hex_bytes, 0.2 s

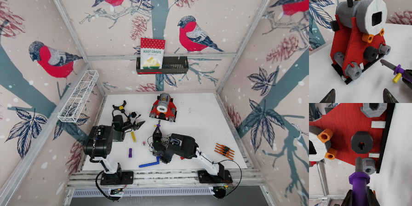R 6 832 439, 5 -1 100, -1 100 1, 18. L -115 767 490, 80 19 57, 57 9 -82, 59. Camera 897, -2 77 64, 100 2 0

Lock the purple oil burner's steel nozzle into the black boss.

8018018018027F47FAF2C8008057FD8008008005BB
